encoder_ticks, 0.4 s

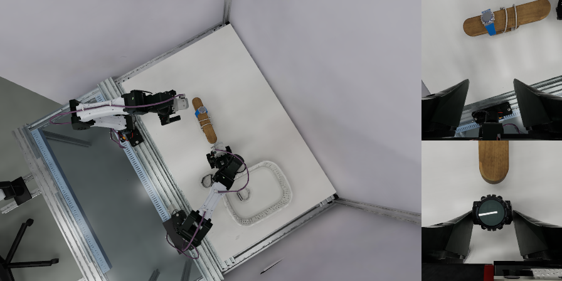R joints 24 104 63 -15 -40 -44, 335 -50 77, 13 77 -62, 99 -15 1, 70. L joints -21 66 67 -58 -1 0, 243 217 214, 53 -19 -83, -34 -94 0, 84. Camera 246 -106 1397, 7 10 -99, 86 -51 1
2327,3230,2767,1883,1588,1552,70,1813,2796,2809,1387,2040,2043,84

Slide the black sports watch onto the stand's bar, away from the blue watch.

2332,3250,2768,1961,1547,1598,56,1813,2796,2809,1387,2040,2043,85
